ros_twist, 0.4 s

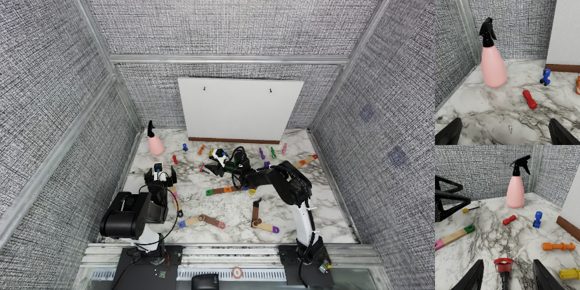R 401 100 109, 36 92 -15, 93 -36 0, 53. L 352 335 118, 97 20 -14, 19 -98 -10, 93. Camera -124 59 886, 64 0 -77, 0 -100 0

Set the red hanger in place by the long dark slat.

right_twist: {linear: {x: 0.000, y: 0.000, z: 0.000}, angular: {x: 0.00, y: 0.01, z: 0.00}}
right_gripper: {position: 0.052}
left_twist: {linear: {x: 0.000, y: 0.000, z: 0.000}, angular: {x: 0.00, y: 0.00, z: 0.00}}
left_gripper: {position: 0.093}
